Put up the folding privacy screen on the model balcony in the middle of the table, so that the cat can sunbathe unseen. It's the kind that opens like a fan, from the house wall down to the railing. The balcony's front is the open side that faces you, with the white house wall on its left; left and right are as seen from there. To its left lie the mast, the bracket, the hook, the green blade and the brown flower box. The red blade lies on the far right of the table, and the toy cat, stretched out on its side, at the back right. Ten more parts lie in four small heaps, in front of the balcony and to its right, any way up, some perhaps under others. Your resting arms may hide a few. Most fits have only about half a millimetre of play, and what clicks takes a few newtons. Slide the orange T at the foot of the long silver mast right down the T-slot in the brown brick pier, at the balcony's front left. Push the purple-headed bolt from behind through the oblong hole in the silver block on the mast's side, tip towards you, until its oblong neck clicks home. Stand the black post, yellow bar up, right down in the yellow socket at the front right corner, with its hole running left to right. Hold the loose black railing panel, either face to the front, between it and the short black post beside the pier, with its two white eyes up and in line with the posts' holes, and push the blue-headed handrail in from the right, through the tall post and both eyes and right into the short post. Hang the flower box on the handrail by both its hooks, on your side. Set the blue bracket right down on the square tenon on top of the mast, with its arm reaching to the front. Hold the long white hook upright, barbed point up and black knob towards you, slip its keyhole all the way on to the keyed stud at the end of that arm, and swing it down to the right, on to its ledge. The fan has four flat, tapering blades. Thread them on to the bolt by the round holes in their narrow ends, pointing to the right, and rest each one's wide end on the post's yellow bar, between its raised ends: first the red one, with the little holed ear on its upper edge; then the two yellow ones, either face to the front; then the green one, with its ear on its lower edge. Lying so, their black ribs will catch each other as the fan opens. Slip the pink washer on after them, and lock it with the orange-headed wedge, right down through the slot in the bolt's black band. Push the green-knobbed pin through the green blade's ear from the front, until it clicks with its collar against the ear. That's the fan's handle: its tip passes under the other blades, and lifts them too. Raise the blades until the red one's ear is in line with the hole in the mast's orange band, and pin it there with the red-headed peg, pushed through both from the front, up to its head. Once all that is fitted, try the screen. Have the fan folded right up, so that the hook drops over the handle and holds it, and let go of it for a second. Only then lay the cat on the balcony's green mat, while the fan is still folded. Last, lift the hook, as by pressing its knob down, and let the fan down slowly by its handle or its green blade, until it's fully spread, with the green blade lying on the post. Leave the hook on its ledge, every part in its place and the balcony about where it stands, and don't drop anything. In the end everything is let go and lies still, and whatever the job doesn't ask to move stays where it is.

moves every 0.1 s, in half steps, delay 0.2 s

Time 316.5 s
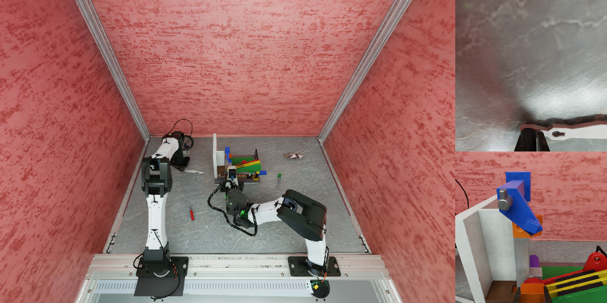C550 R503677370494498600600500506017 L437721397499600500598501480011

R500502500
R501502498
R501502498
R501500498
R502504501
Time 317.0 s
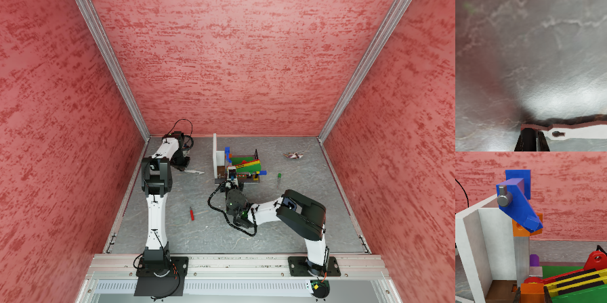C550 R503678370494497600600500506017 L437721397499600500598501480011

R502506501
R500510500
R500512500
R500514500
R500518500
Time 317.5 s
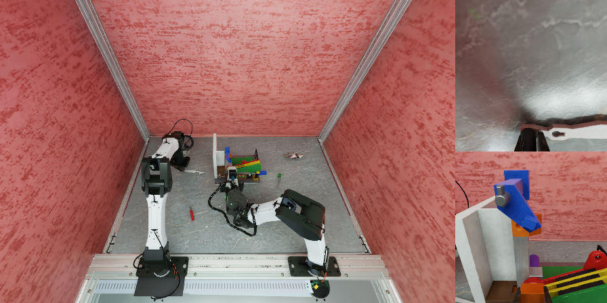C550 R503678370494497600600501506017 L437721397499600500598501480011

R500520500
R501518498
R500516497
R500516497
R500514497
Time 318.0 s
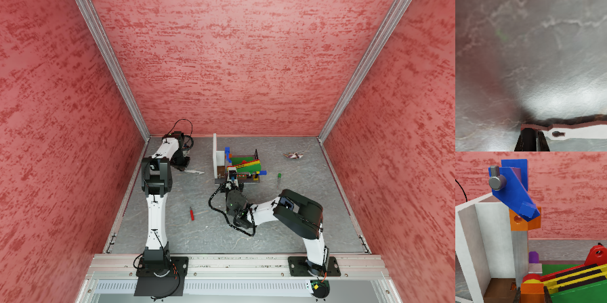C550 R503680370494497600600501506017 L437721397499600500598501480011

R500510497
R500508497
R500506497
R500506497
R500506497
